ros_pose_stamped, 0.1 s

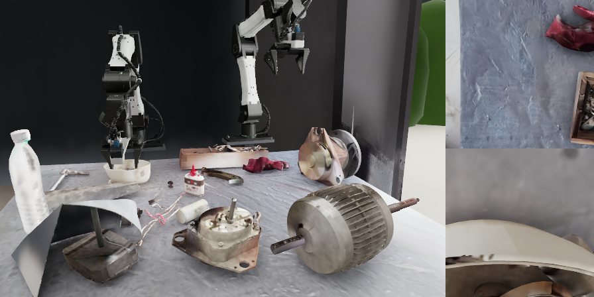R 375 -285 51, -1 -1 -100, -16 -99 1, 64. L 272 272 310, 44 -1 -90, -1 -100 1, 94. Camera 1408 -282 369, -93 26 -26, 27 96 0
right_pose: {position: {x: 0.3748, y: -0.2854, z: 0.0507}, orientation: {x: 0.997, y: -0.078, z: -0.003, w: 0.004}}
right_gripper: {position: 0.0642}
left_pose: {position: {x: 0.2719, y: 0.2720, z: 0.3096}, orientation: {x: 0.974, y: -0.003, z: 0.226, w: 0.005}}
left_gripper: {position: 0.0940}

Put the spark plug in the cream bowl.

right_pose: {position: {x: 0.3666, y: -0.2702, z: 0.0962}, orientation: {x: 0.998, y: -0.063, z: -0.001, w: 0.004}}
right_gripper: {position: 0.0540}
left_pose: {position: {x: 0.2718, y: 0.2720, z: 0.3098}, orientation: {x: 0.974, y: -0.003, z: 0.226, w: 0.005}}
